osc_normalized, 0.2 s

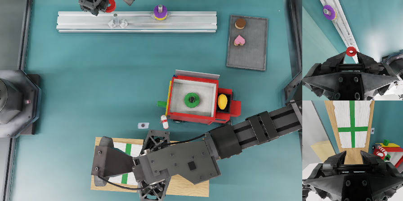R -176 6 134, 0 0 -100, 99 -11 0, 53. L 264 143 133, -1 1 -100, -92 39 1, 40. Camera -167 -9 796, 23 4 -97, 1 -100 -4

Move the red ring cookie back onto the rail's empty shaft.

[0.000, 0.000, 0.000, 0.000, 0.000, 0.000, -0.43, -0.019, -0.031, -0.037, 0.000, 0.000, 0.000, 0.33]
